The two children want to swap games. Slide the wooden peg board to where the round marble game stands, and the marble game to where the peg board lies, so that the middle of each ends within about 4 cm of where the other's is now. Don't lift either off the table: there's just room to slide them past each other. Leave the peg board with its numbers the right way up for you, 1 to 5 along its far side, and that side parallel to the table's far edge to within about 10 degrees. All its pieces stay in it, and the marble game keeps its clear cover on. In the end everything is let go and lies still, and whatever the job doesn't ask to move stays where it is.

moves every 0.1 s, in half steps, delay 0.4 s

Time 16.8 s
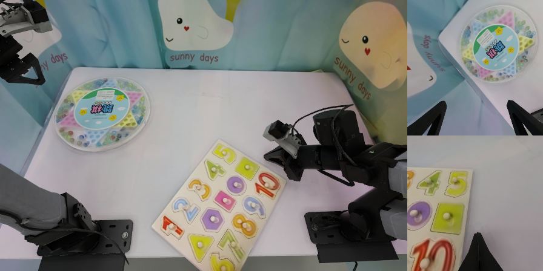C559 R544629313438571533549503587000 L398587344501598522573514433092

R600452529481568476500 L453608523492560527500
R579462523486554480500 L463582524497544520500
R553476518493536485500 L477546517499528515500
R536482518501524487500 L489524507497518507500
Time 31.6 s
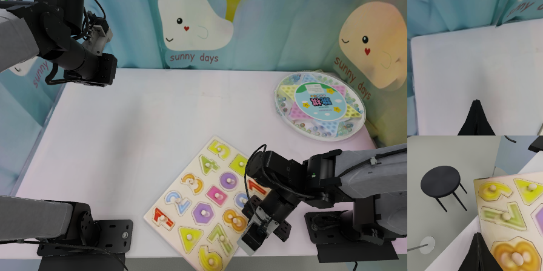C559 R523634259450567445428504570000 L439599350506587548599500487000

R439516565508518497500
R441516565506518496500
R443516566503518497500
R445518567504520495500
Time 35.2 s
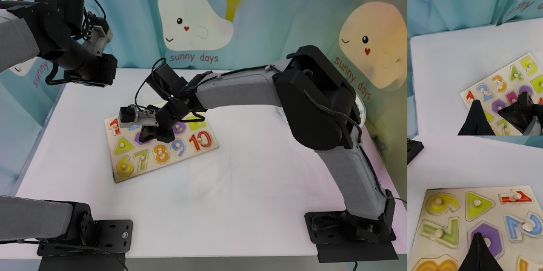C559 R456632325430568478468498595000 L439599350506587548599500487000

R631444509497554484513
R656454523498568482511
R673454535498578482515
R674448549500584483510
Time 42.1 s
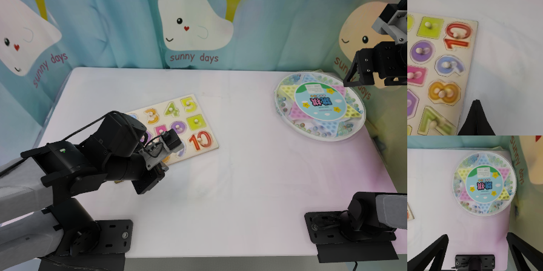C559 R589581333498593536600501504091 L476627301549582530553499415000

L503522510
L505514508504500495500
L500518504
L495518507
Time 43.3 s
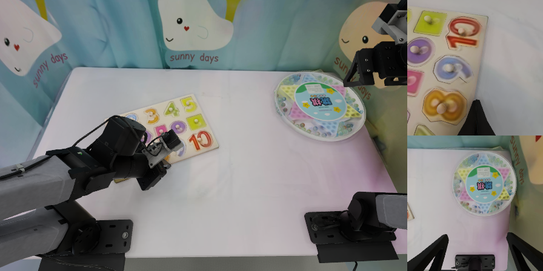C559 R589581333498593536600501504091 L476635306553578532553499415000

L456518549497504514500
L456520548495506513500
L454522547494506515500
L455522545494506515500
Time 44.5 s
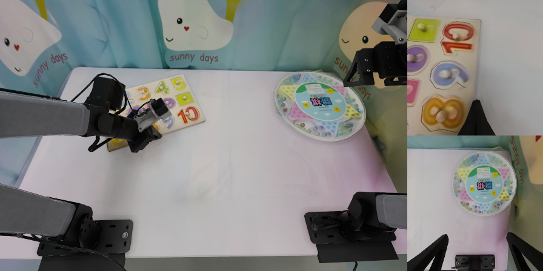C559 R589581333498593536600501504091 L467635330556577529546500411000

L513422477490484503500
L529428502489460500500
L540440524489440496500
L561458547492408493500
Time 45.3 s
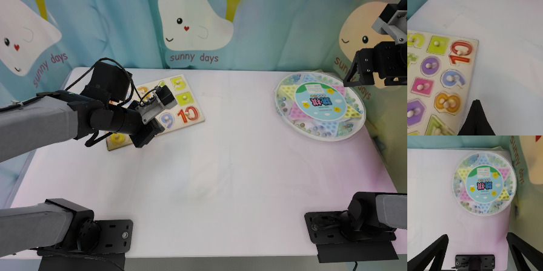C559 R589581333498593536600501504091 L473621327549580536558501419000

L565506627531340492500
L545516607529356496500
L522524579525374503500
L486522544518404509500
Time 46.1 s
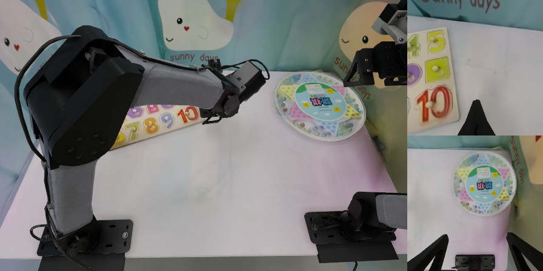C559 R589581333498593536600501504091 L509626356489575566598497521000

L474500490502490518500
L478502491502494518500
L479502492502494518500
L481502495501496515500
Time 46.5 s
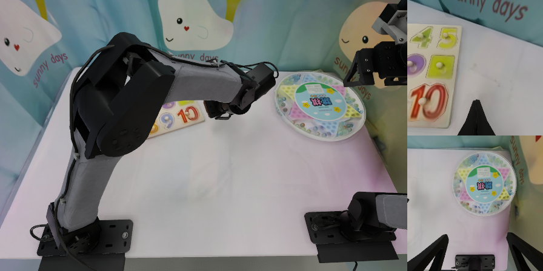C559 R589581333498593536600501504091 L508627358475573564591495541000

L484500496500498511500
L488500498500498506500
L494498498
hold
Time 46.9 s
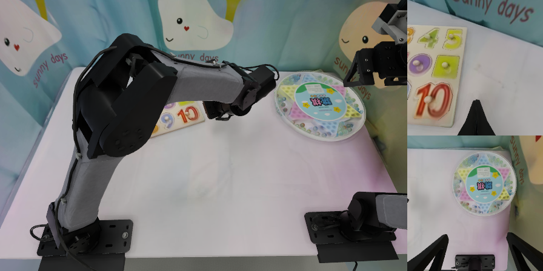C559 R589581333498593536600501504091 L506627358471571564590498544000

hold
hold
hold
hold
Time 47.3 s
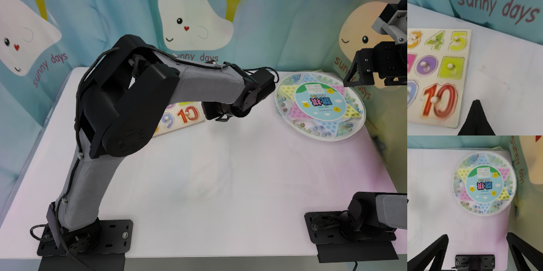C559 R589581333498593536600501504091 L504627357467570564589502545000

L498516493500496500500
L494530487500490500500
L491542484500488500500
L489546483500488500500
L490536488500492500500
L490532492
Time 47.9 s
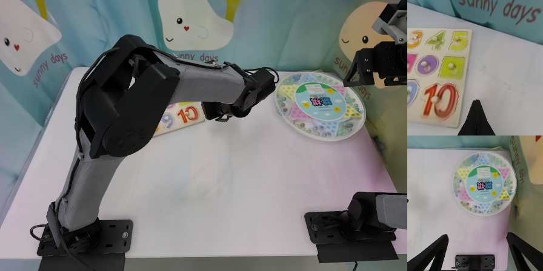C559 R589581333498593536600501504091 L504628357467570563589501546000

L489530494
L489532494
L484530492
L476526489
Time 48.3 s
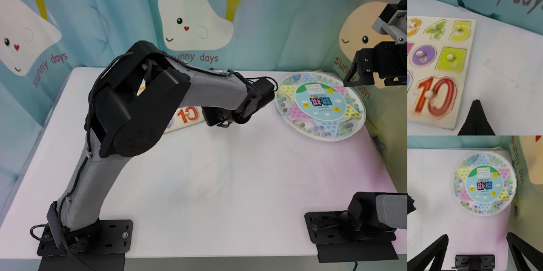C559 R589581333498593536600501504091 L504633355464570562587500550000

L468524484
L461526479494500500500
L454526470490504498500
L447526465487508499500
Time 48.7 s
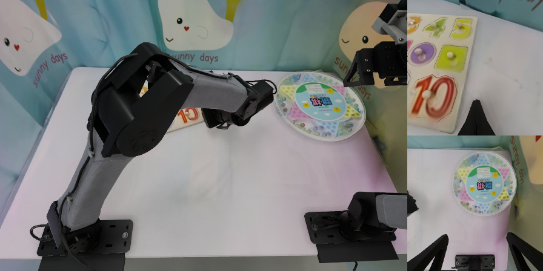C559 R589581333498593536600501504091 L504634355463569563586501550000

L439526458485512501500
L438526455483516500500
L432526455483518500500
L428526453482520502500
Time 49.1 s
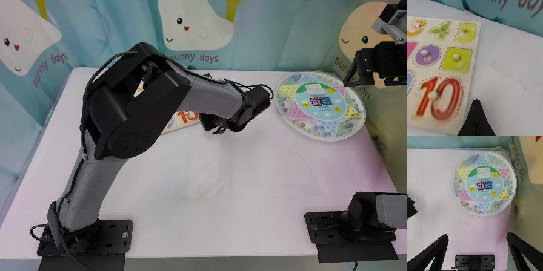C559 R589581333498593536600501504091 L501634354464565566587498550000

L428526458484522503500
L428526458484522503500
L428526460485524501500
L426526459485524501500
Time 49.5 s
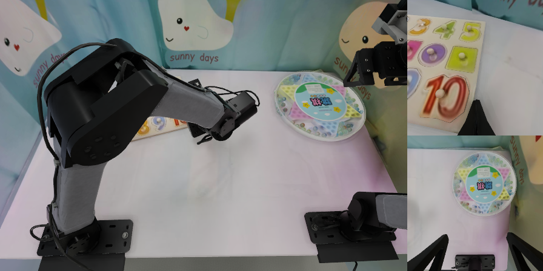C559 R589581333498593536600501504091 L493634349468566568590498544000

L425524461486524503500
L427524462486524503500
L429524462486526503500
L427524462486526503500
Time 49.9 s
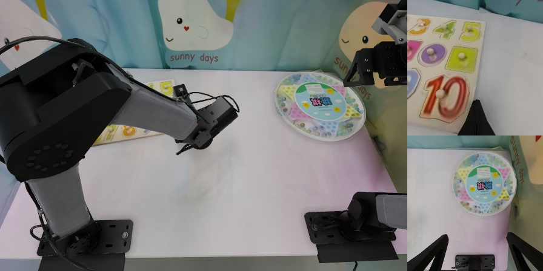C559 R589581333498593536600501504091 L484634344474566571593498536000

L426524463486526503500
L428524464488526504500
L434524464488526504500
L441524465488526504500
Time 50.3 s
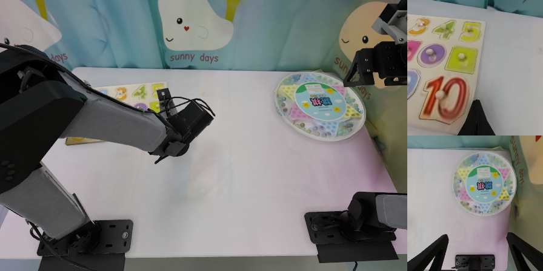C559 R589581333498593536600501504091 L473634340481566572596498528000

L471516470488522504500
L495510474490516505500
L516486476490514503500
L525462479491510501500
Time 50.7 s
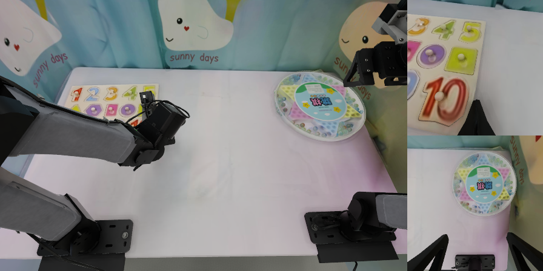C559 R589581333498593536600501504091 L463634337487567573598498520000

L520432482490510498514
L512408490493506495507
L483400487489504494513
L461410479481506495507
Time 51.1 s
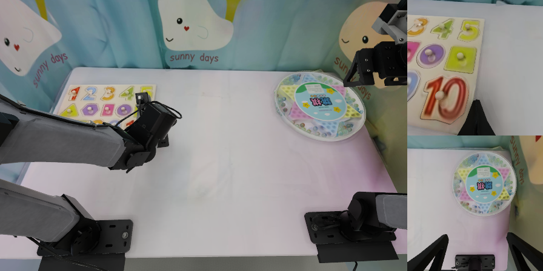C559 R589581333498593536600501504091 L461634335488569571599502515000

L430412471472508496526
L415408466464514495521
L413404459459518495531
L417402454458524493521
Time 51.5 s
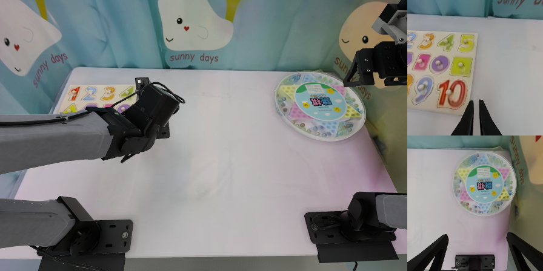C559 R589581333498593536600501504091 L463620335489571570599501514013

L424408446455528494531
L428410443456530492521
L447424448460532491523
L462444454463530490512
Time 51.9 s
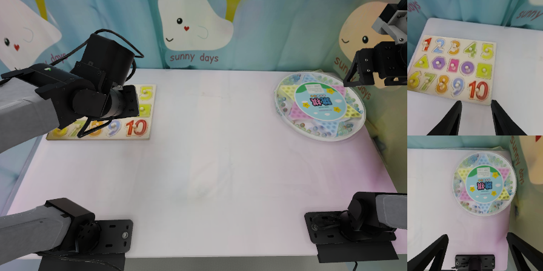C559 R589581333498593536600501504091 L446602335488579560598501518050

L486470458472530489510
L498478467481524488505
L511488476489520489500
L516490487497516490500
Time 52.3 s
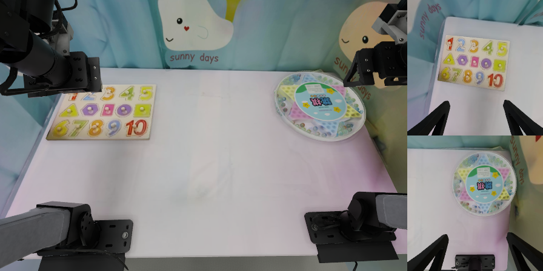C559 R589581333498593536600501504091 L430585331489589545599504516085

L517494494502512490500
L515492499505510491500
L515490501506508489500
L514490503508508490500
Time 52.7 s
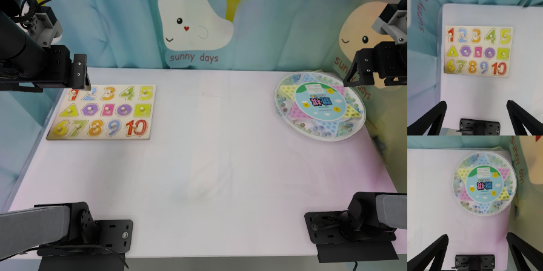C559 R589581333498593536600501504091 L427582327493594534600504509091

L511490504507506492500
L507490503507504494500
L505490504508502497500
L501490503507500498500
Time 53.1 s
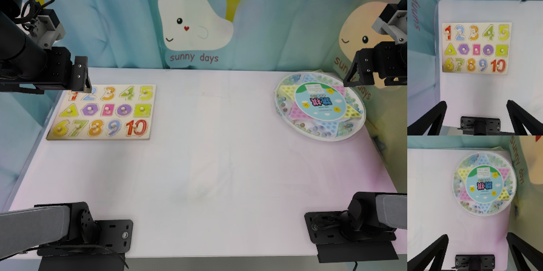C559 R589581333498593536600501504091 L427582326495594532600503506091

L500492504
L499496504
L498500506
L498500506
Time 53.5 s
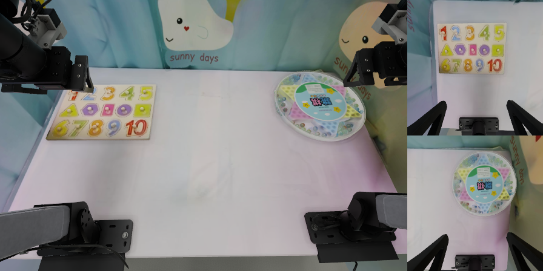C559 R589581333498593536600501504091 L429582326499594533600499504091

L498500506
hold
hold
hold
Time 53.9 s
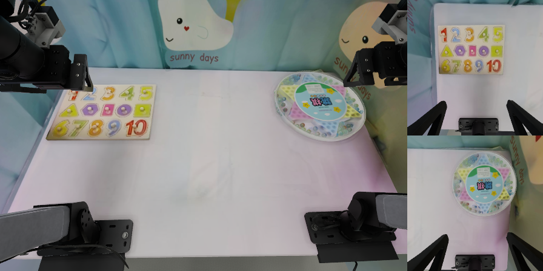C559 R589581333498593536600501504091 L429581326499594535600499504091

hold
hold
hold
hold
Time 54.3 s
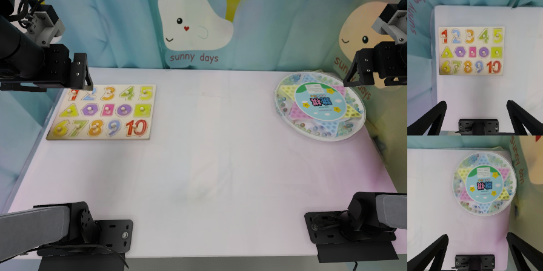C559 R589581333498593536600501504091 L429581326499593536600499504091

hold
hold
hold
hold
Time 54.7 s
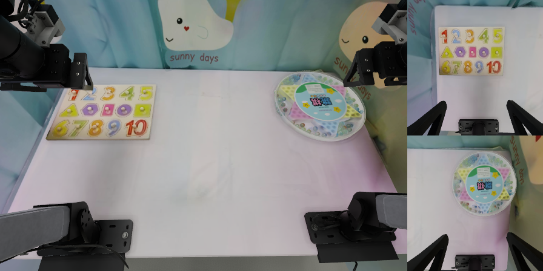C559 R589581333498593536600501504091 L429581326499593536600499504091

hold
hold
hold
hold
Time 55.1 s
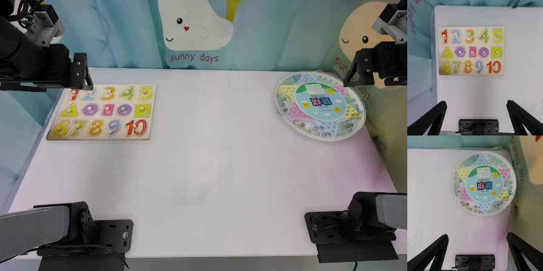C559 R589581333498593536600501504091 L429581326499593536600499504091

done
